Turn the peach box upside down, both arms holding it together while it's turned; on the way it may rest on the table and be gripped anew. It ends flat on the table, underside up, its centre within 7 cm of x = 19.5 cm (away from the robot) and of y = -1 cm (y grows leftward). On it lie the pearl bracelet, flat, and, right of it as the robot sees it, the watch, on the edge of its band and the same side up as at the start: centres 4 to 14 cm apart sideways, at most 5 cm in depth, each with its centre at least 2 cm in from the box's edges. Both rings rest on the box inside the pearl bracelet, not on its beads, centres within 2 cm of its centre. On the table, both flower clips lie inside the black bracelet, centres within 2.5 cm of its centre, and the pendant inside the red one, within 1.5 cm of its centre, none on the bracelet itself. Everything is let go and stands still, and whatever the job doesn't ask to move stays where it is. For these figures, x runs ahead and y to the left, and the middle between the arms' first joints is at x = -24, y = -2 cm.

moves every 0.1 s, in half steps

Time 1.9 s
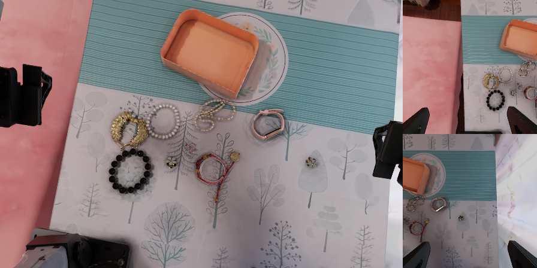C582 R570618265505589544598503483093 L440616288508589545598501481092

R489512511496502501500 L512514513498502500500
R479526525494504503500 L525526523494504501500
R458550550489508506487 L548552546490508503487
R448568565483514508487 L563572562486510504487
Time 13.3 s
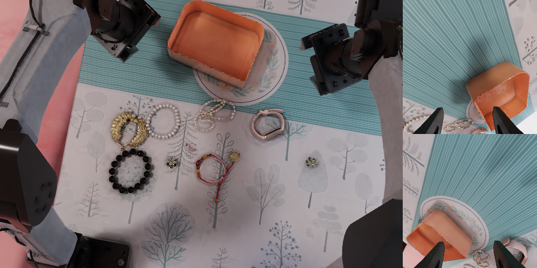C582 R552668309474593525530532410061 L476669325532594513564468570060

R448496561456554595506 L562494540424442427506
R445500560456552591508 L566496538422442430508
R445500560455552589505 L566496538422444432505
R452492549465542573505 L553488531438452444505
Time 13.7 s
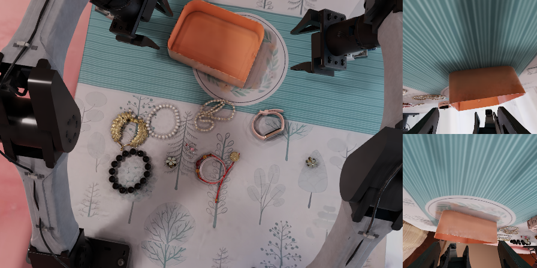C582 R546673317441580512494511401070 L484675329558580487536489593070

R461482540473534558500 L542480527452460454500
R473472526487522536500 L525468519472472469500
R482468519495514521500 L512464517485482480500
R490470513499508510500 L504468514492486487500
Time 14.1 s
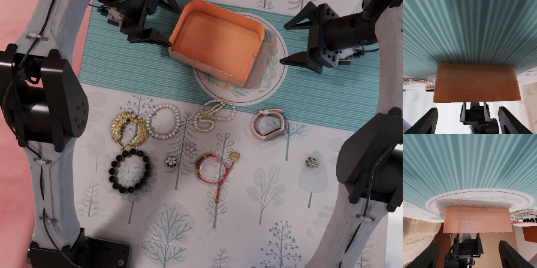C582 R543673320429569513483500401072 L489674330570570483525499597072

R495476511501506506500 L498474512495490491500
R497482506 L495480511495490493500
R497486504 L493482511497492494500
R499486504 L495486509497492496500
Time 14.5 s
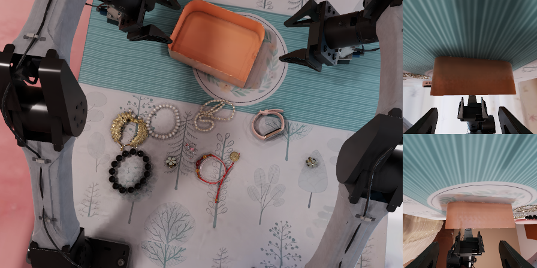C582 R542672321428568514481500402072 L488673332572568484522500598072

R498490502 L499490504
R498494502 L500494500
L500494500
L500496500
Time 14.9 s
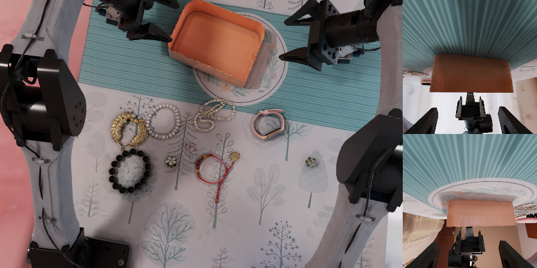C582 R542671321427567514480499402072 L488672332573567484520501598072

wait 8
R496490501507492493500 L502490500513510504500
R492482499514486486500 L504482497523518507500
R490476497521476475494 L504474499540530513494
R483472496528468466494 L504462499553540517494
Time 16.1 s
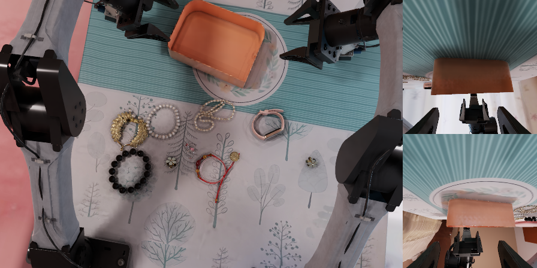C582 R542670321429569514483503401070 L488672332571569485524497597069

R479458497535460459492 L508454499563552522492
R481450496540454454495 L510452499570558525495
R485446496544450450492 L506458503572566529492
R489450495543448448494 L501462504573570531494
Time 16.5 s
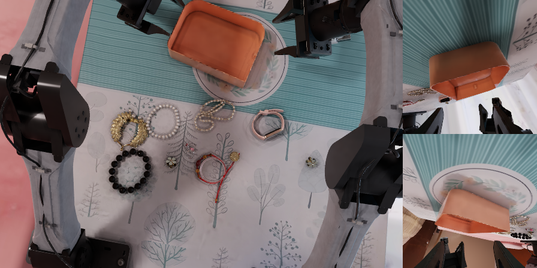C582 R538667321439578511505518402059 L489667331561579489548474584059

R491458495541444446491 L497470506571574535491
R493466495539442444494 L495474507571578537494
R496474497535440443491 L495476511568582539491
R497478496531438443494 L494480513566584542494
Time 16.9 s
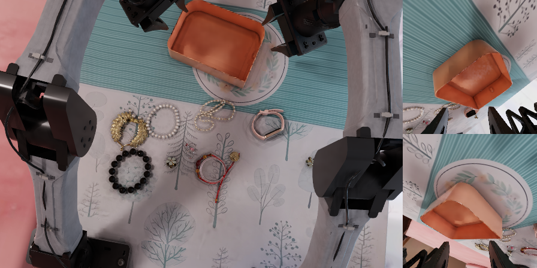C582 R534664320457590511541530414047 L490665331544590497581462546046

R502484498527438444491 L492490513558582545492
R504490497525440444494 L490494513552582545494
R506502499519442445492 L488498514546580544492
R507506495513444448495 L488500518542578545495
